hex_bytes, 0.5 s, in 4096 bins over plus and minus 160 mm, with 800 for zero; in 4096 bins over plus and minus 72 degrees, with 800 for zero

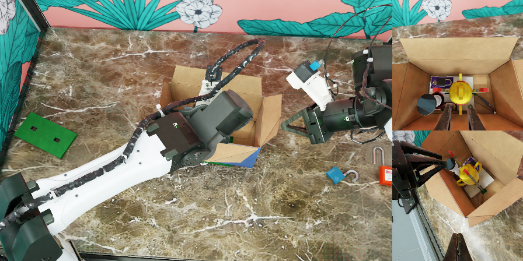R 172 622 294, -72 68 15, 61 50 61, 0. L 16 659 346, 12 70 70, 98 2 -18, 20. Camera 873, -2 91 42, 100 2 0

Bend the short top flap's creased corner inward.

800800800800800800FFF8027FF800800800800CAD
